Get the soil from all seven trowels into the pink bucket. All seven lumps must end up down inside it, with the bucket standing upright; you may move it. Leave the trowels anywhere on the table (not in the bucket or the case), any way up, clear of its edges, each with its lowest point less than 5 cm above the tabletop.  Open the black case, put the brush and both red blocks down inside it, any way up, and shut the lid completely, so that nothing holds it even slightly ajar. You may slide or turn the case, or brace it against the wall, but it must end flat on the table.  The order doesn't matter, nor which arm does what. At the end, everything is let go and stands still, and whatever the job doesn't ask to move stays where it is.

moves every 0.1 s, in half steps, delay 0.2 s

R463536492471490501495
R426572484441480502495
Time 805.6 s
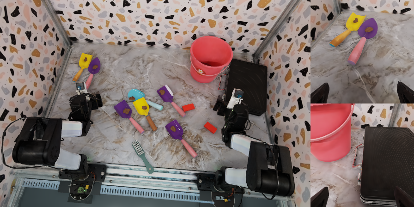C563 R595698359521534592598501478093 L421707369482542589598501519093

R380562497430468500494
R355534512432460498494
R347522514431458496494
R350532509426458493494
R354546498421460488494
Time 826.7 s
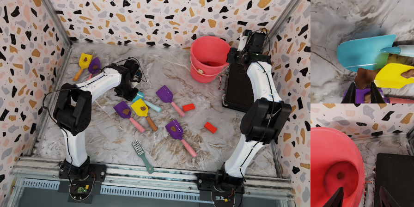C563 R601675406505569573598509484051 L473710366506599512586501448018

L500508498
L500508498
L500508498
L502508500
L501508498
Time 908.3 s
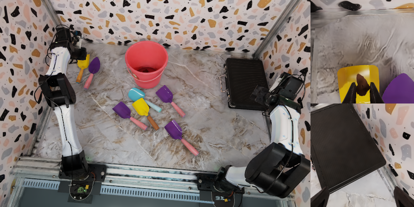C563 R630681352534575557586500448092 L402710435505582558600501491016

L501510496
L501512496
L501512496
L501510496
L501510496
L501510496
L500510498
L500508498
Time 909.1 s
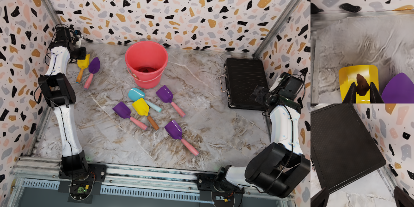C563 R630681352534575557586500448092 L402709435505582558600501491016

L500508498
L500508498
L522488489
L544466479496502499500
L575420470500506500500
L602372472506508501500
L624352467509510502500
L625354464509510502500
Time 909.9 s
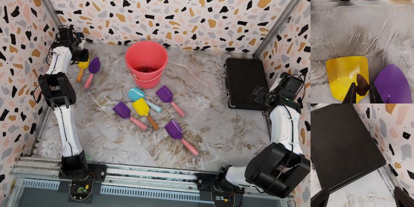C563 R630681352534575557586500448092 L410706429507585553599499488016

L624380458504510501500
L620404453500508500500
L623418455500508500500
L628412459504508499500
L637406462510510500500
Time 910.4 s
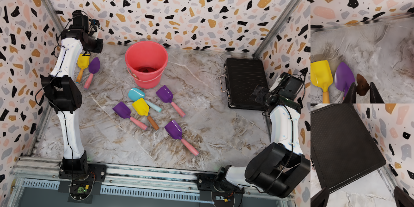C563 R630681352534575557586500448092 L438683423513582555597500477016

L642404464516512498500
L646420464516512496500
L648432467518512496500
L644462468514512497500
L642482466512512497500
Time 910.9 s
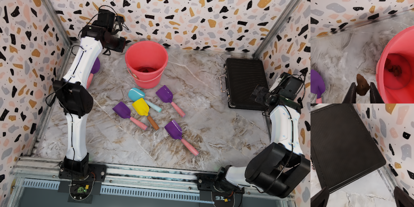C563 R630681352534575557586500448092 L470671415522579557593500464016

L617522474504510501500
L590560483495508503500
L551602500486502510500
L523636517480498513500
L509654531480494513500
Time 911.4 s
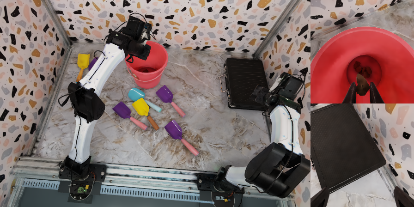C563 R630681352534575557586500448092 L495673405529580553588500452016

L510646533486494510500
L506626525492496508500
L505612519495496505500
L501608512495496505500
L498608509492496508500
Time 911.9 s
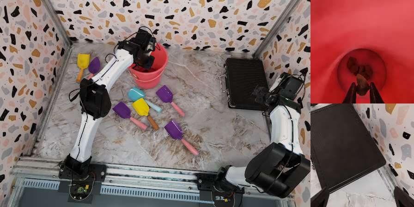C563 R630681352534575557586500448092 L496697407523587543588500453016

L498584509495496505516
L501558512497496505516
L500540510499498502510
L501530512
L501528512
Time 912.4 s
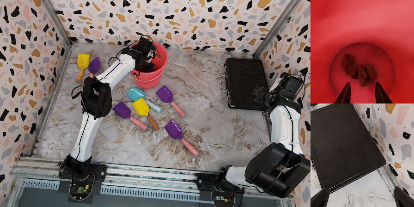C563 R630681352534575557586500448092 L495707406521589540588500453031

L501530512
L500528508
L499518506
L499502506
L499490506
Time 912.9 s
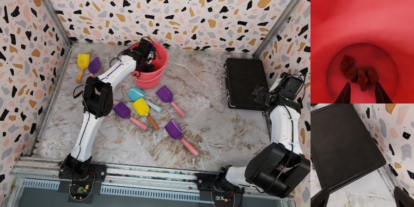C563 R630681352534575557586500448092 L496712407520590539588501453031

L501490506
L500494502
L500494500
hold
hold
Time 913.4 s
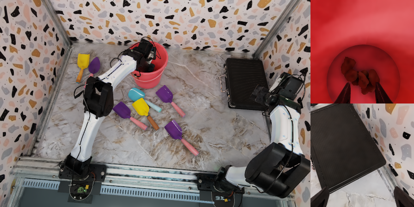C563 R630681352534575557586500448092 L496710408520589541589501453031

hold
L493472487497500503500
L486446477495500503500
L497386497509500496500
L510336518527500485500
L508294517542498478500
L499274502548498476500
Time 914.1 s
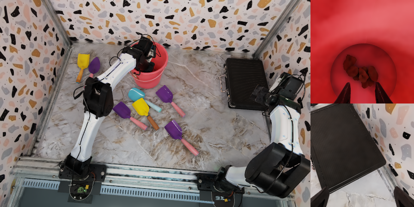C563 R630681352534575557586500448092 L496702409521588542589501454031

L472296476542496478509
L452330460537494481509
L413404434520490489520
L385454420509484496516
L365482407502480500525
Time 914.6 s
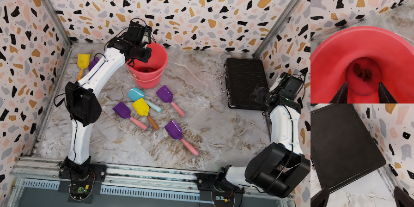C563 R630681352534575557586500448092 L491671403529575560590501456046

L361482399502480500517
L367474400506480499524
L372472401508480498515
L397472420510482498516
L415480438508486498508
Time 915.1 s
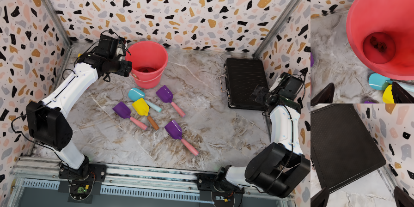C563 R630681352534575557586500448092 L462671382518578560595501469085

L455488465506492499505
L479496482
L498500490
L500500492
L500500492
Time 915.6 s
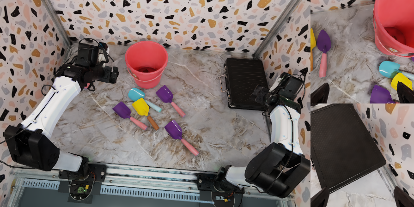C563 R630681352534575557586500448092 L452669375514576563597501477092

L500500492
L500498492
L501492496
L501488498
L502492501
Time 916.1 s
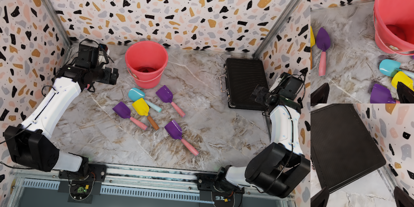C563 R630681352534575557586500448092 L452670374514576563597501477092

hold
hold
hold
hold
hold
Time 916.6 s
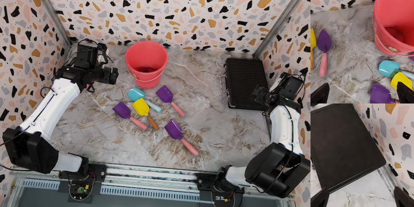C563 R630681352534575557586500448092 L452668374514575564597501477092

hold
hold
hold
hold
hold
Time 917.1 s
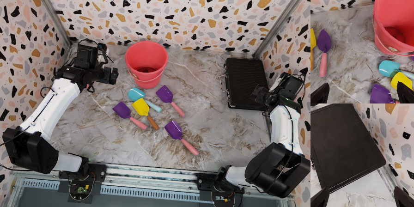C563 R630681352534575557586500448092 L452668374514575564597501477092

hold
hold
hold
hold
hold
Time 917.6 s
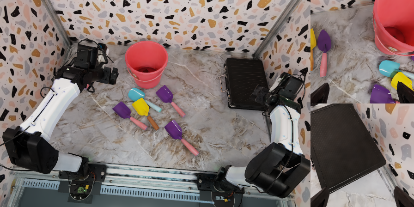C563 R630681352534575557586500448092 L452668374514575564597501476092

done
